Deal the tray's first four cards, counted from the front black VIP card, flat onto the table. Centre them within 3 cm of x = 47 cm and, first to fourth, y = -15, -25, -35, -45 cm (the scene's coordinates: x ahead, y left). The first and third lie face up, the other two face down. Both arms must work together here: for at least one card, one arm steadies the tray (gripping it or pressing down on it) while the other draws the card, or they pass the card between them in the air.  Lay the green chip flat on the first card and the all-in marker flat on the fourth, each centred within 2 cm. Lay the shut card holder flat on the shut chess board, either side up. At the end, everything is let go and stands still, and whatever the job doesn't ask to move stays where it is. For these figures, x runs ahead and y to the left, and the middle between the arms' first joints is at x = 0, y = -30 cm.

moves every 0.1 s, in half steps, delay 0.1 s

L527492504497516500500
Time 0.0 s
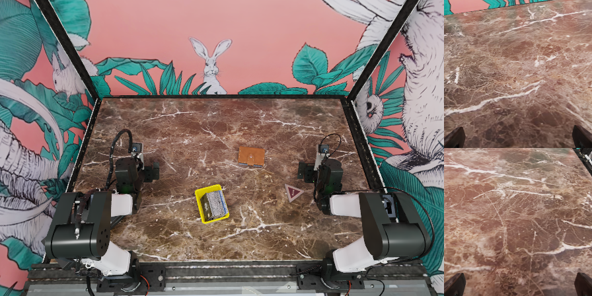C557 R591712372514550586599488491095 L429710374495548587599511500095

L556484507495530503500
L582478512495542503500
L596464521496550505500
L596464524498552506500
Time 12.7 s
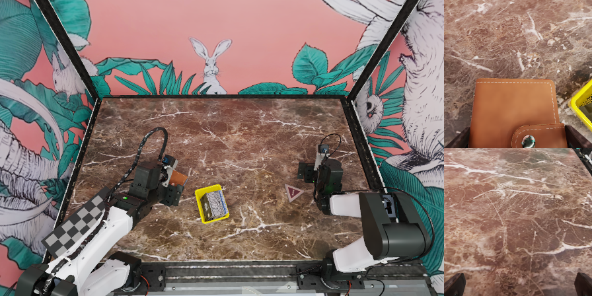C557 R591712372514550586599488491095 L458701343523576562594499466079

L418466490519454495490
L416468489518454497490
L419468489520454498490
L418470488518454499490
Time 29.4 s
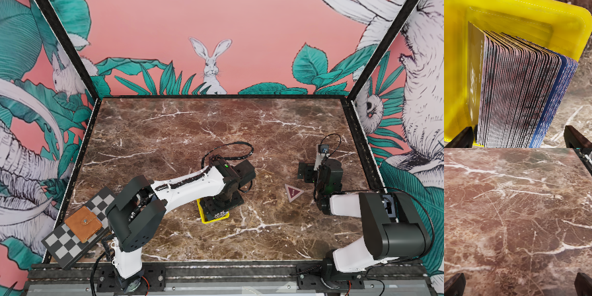C557 R591712372514550586599488491095 L502713325498600498588503547080

L507490508
L507490508
L508490506
L506492505
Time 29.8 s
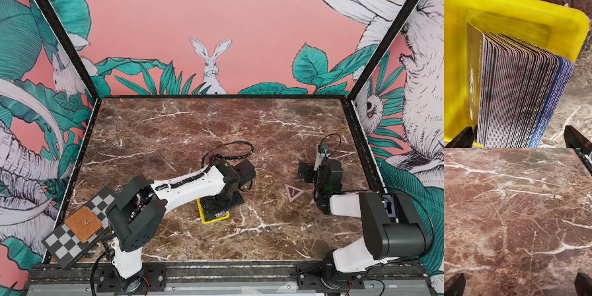C557 R591712372514550586599488491095 L503713325498600498588502547080

L503496503
hold
hold
hold
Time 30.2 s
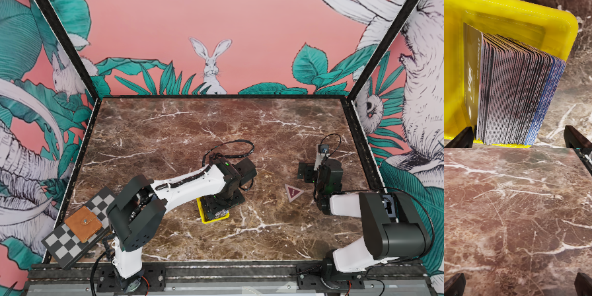C557 R591712372514550586599488491095 L503712326499600498588502547080

hold
L499500504
L502500507
L501500511
L503500513
L502500510
L503500505
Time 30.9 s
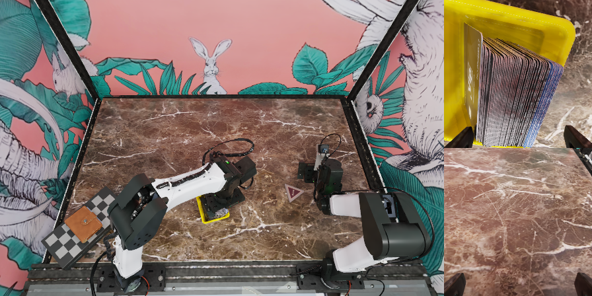C557 R591712372514550586599488491095 L503712327498600498588503547080

L502500504
L502500504
L503500503
L503500503
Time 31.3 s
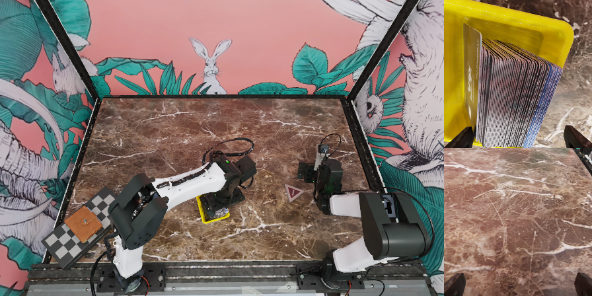C557 R591712372514550586599488491095 L503712327498600498588503547080

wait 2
L494486501503498500500
L487472500
L473462514500504503473
L459452529499510507473
L447456540498516509485
L436468541497522513500
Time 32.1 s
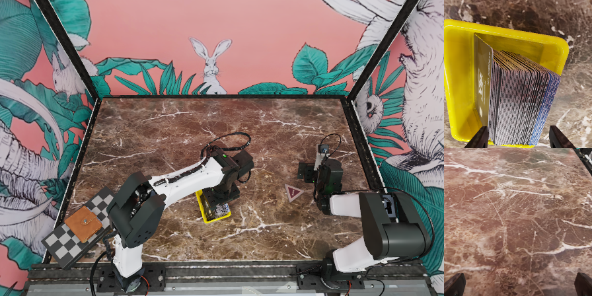C557 R591712372514550586599488491095 L500707332498600498589502546053

L428484535493526518500
L429492530492526519500
L445498517492522517500
L453506511493520515500
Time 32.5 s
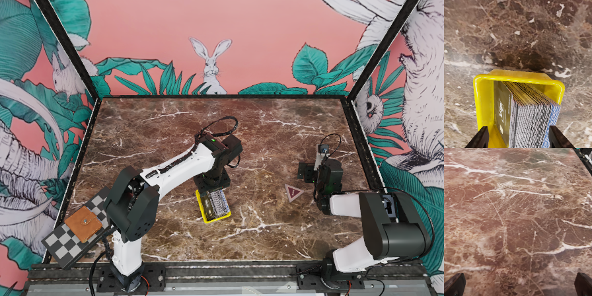C557 R591712372514550586599488491095 L493705339494600497592506539053

L461508507493518515500
L464510510494516513500
L466508511496514512500
L469506506497510510500
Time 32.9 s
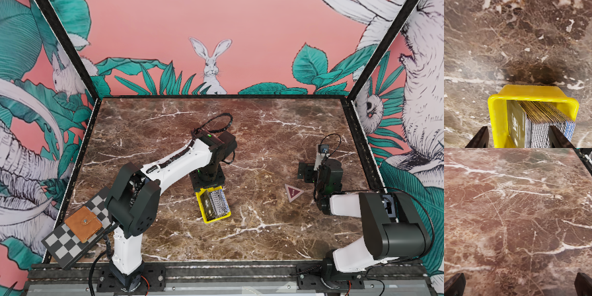C557 R591712372514550586599488491095 L488707342490599496594511531053

L477506500498508509500
L484512495498506509500
L488518493497504507500
L488524493497502507500
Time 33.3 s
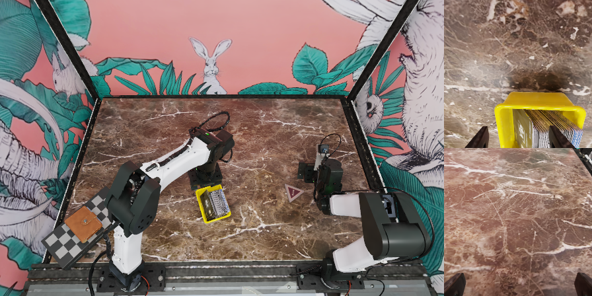C557 R591712372514550586599488491095 L486707343489599496595512528053

L489524491497502507500
L488520490497500507500
L486514489498500506500
L486512489498500506500
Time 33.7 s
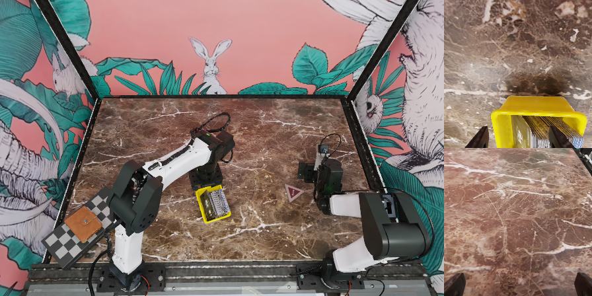C557 R591712372514550586599488491095 L487709344489599496595512527053

L484512487497500507500
L486508489498500506500
L488506490498500506500
L491502492
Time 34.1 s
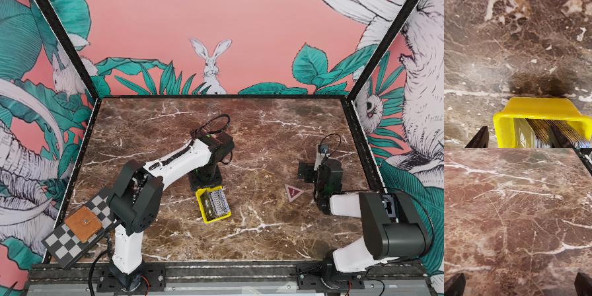C557 R591712372514550586599488491095 L486710343487599495595514527053

L495498496
L497498497
L498498496
hold
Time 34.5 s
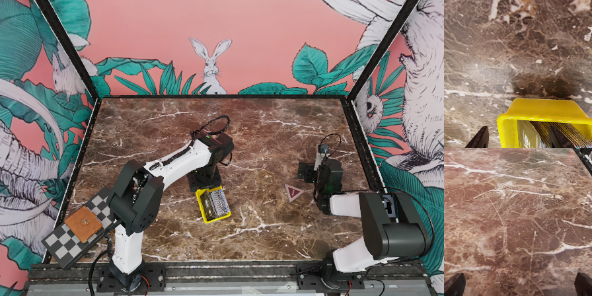C557 R591712372514550586599488491095 L485711342485599494595516527053

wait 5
L503498497500496500500
L505498494500492500500
L504498495501492498500
L503500497501494498500
L504498498
L506496499
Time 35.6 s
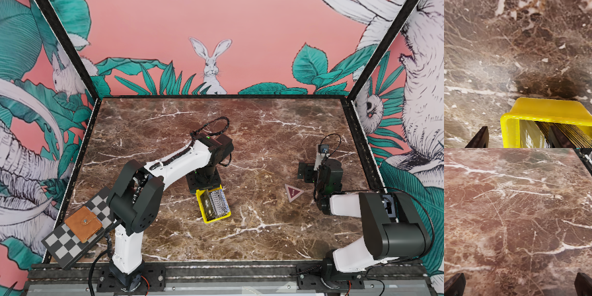C557 R591712372514550586599488491095 L484711342485599493594517530053

L506496502
L506496502
L506496502
L506496502
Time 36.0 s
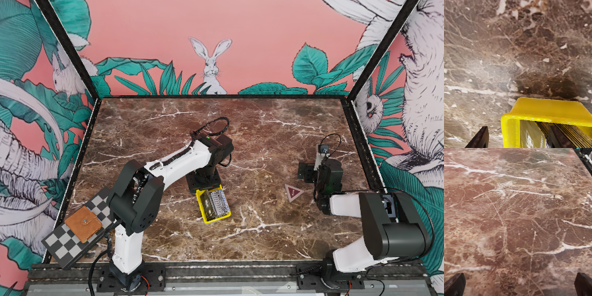C557 R591712372514550586599488491095 L484711342485599493594517530053

L506496502
L506496502
L504498501
hold
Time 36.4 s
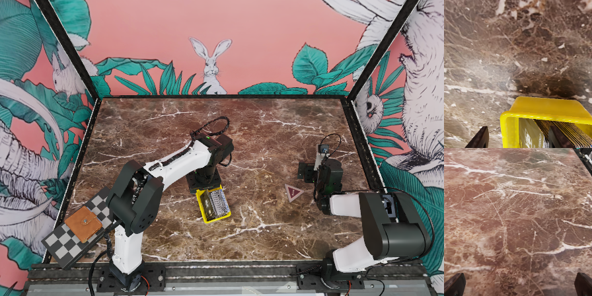C557 R591712372514550586599488491095 L484711342485599494594516531053

hold
hold
hold
L501500498498500499461
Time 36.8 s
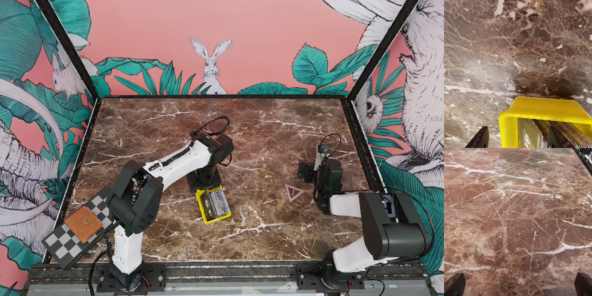C557 R591712372514550586599488491095 L485711342486599495594515531053

L500500500500500500461
L500500500500500500479
hold
hold
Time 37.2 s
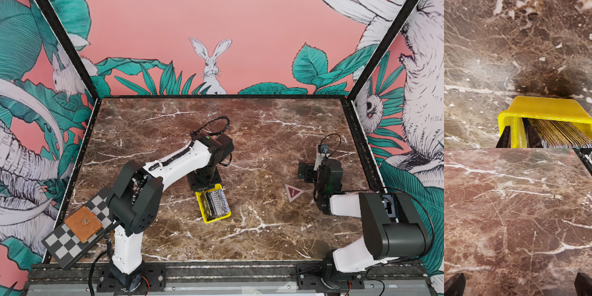C557 R591712372514550586599488491095 L485711342486599494594515531014

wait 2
L503498490
L505498481
L506498479
L505500481500500500494
L504504485499500502494
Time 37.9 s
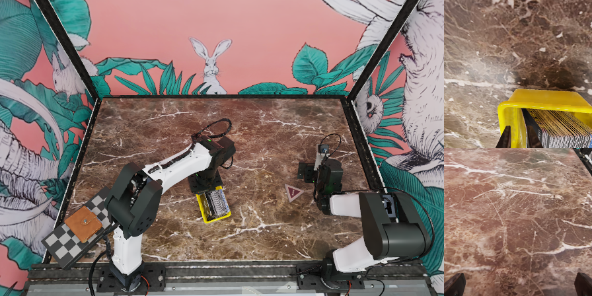C557 R591712372514550586599488491095 L486710339486599495594515530012

L504506483
L504506483
L504508483
L503506487
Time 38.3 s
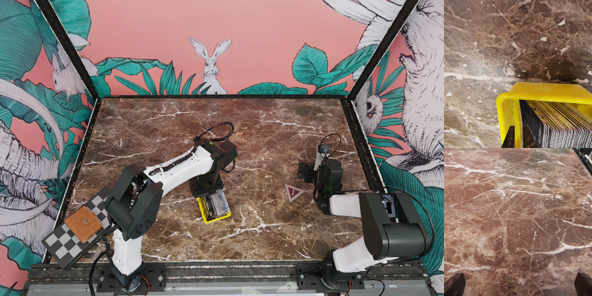C557 R591712372514550586599488491095 L486711337485599494594516529007

L502506491
L501504496
hold
hold
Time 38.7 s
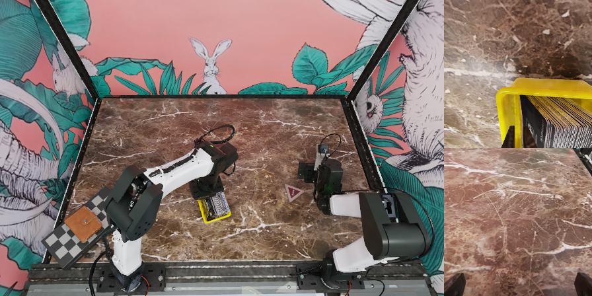C557 R591712372514550586599488491095 L487711335485599494594516530007

hold
L500502500500498500492
L500500500500498500492
hold
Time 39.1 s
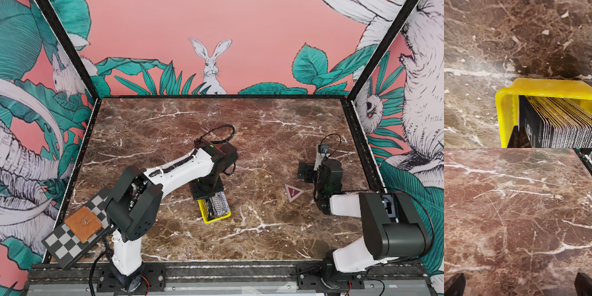C557 R591712372514550586599488491095 L487711335485599494594516530000

hold
L500494500
L500486500
L500444500
L500402500
L502410501
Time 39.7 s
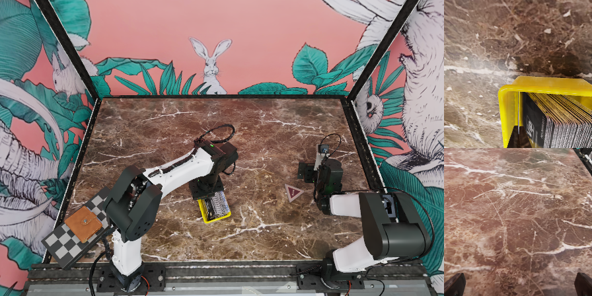C557 R591712372514550586599488491095 L487709336485599494594516531000

L497440495
L487478484493502505500
L489496488492502507500
L494498495495502503500
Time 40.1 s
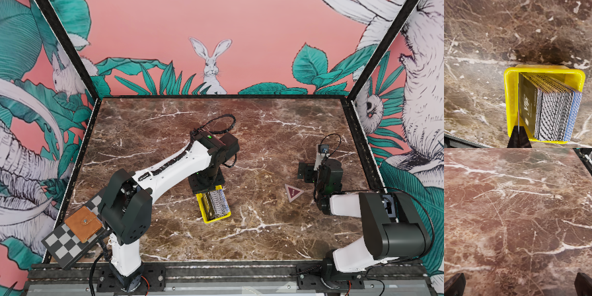C557 R591712372514550586599488491095 L487699336487599496594514531000

L497498497
hold
hold
hold
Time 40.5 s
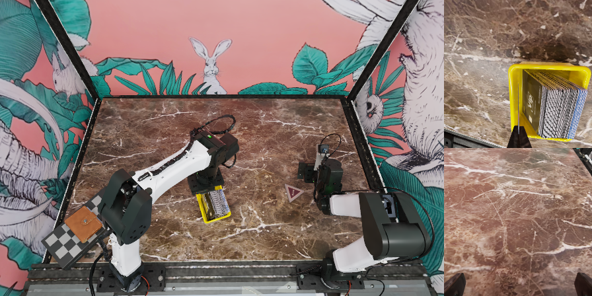C557 R591712372514550586599488491095 L487699335486599495594515531000

L500504503
L499504502
L500506500
L500506500
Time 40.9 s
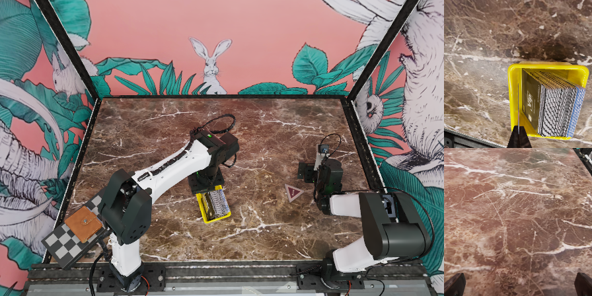C557 R591712372514550586599488491095 L487698335486599495594515530000

L500504500
hold
hold
hold
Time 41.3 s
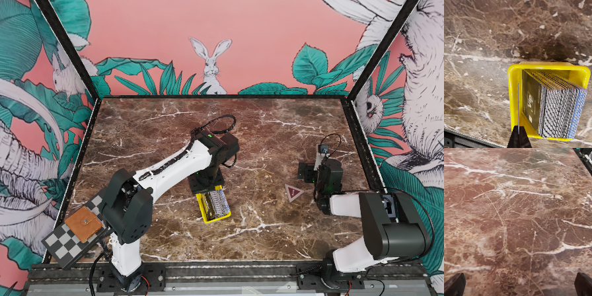C557 R591712372514550586599488491095 L487699335486599494594515530000

L495482519506508505500
L490464538512518510500
L484462564517526517500
L474470577520532523500
L465486585519534528500
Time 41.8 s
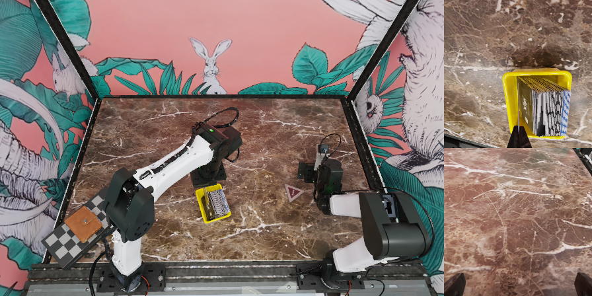C557 R591712372514550586599488491095 L488694341484599501596515523000

L460494588517534529500
L462496592518534532500
L465496595519534531500
L465500595518536532500
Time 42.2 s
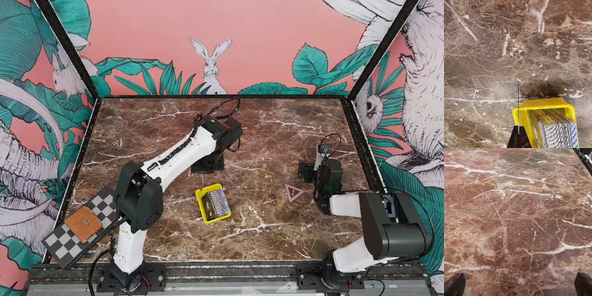C557 R591712372514550586599488491095 L485695354474596511597525509000

L466502596516536534500
L470504601516536534500
L471506603515536535500
L470510601512534536500
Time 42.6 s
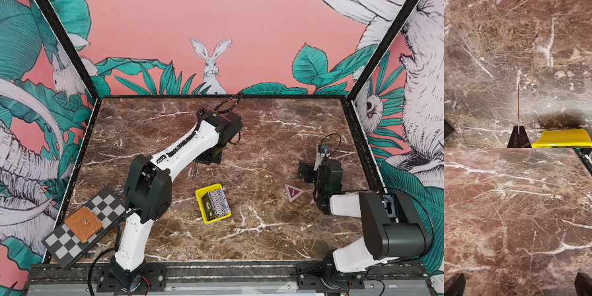C557 R591712372514550586599488491095 L481697367463591520591540491000

L471510603512534536500
L473514601511536537500
L472516598508536538500
L473520594507536539500
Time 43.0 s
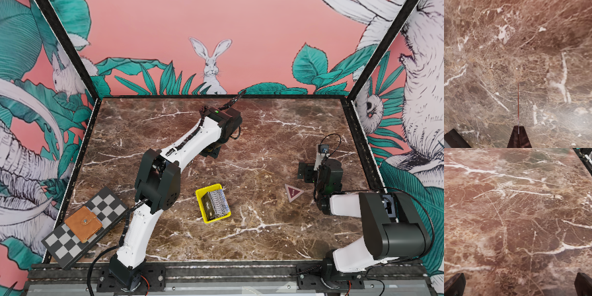C557 R591712372514550586599488491095 L479703380454584527581553475000

L477520586507532536500
L478512569506526531500
L483510556507522526500
L486508546510520523500
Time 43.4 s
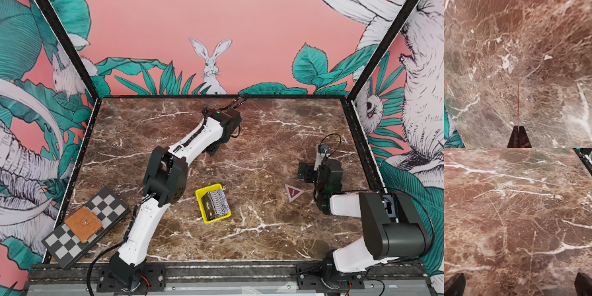C557 R591712372514550586599488491095 L477708388447579531570561462000

L489508542511516519500
L488512537509514518500
L486516530507510516500
L486518524507508516500
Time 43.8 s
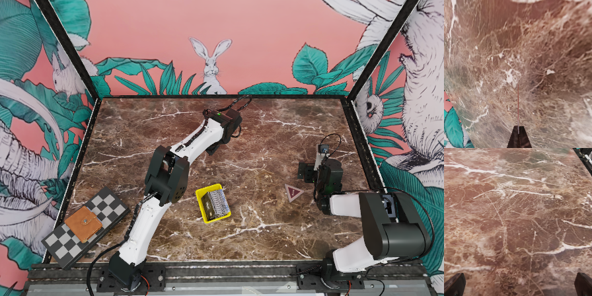C557 R591712372514550586599488491095 L477711392446576537561566456000

L485516522508504512500
L485516519510500510500
L486516517509498508500
L486512517509498508500
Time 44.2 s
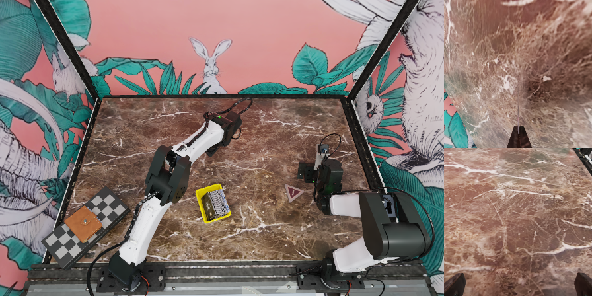C557 R591712372514550586599488491095 L477713392445574538558567454000

L486508514509498508500
L486504514509498508500
L486502514511498506500
L486500514509498505500
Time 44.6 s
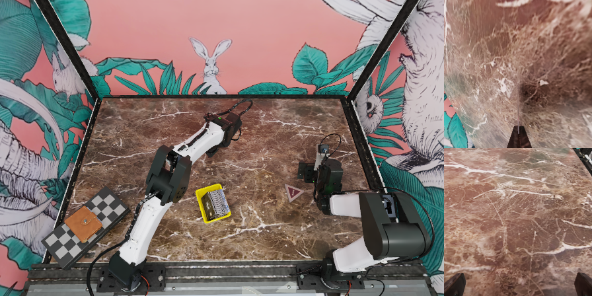C557 R591712372514550586599488491095 L477714393445574538558567453000

L486500512509496505540
L490498510507496503540
L492496507506498502533
L496496505504498501509
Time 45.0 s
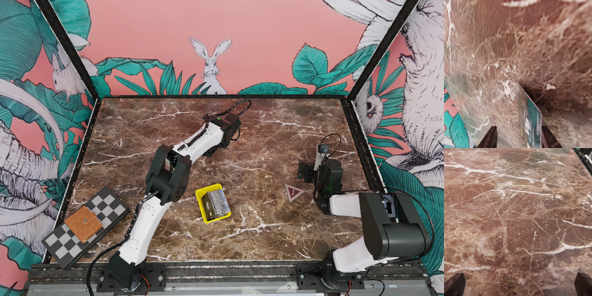C557 R591712372514550586599488491095 L475715394443572540557569456040

L499498502502498501505
L502496501
L502496501
L502496501
